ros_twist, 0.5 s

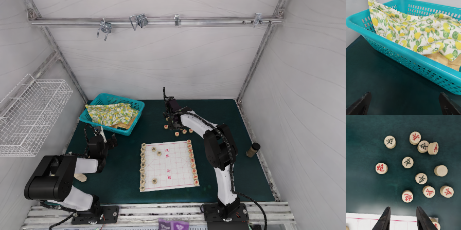R 442 -79 93, 43 7 -90, 13 -99 -1, 35. L 376 330 79, 88 21 -42, 24 -97 1, 93. Camera -127 -52 872, 64 -1 -77, -2 -100 0

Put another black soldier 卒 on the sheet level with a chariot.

right_twist: {linear: {x: 0.068, y: -0.051, z: -0.028}, angular: {x: -0.01, y: -0.01, z: -0.05}}
right_gripper: {position: 0.034}
left_twist: {linear: {x: 0.000, y: 0.000, z: 0.000}, angular: {x: 0.00, y: 0.00, z: 0.00}}
left_gripper: {position: 0.093}
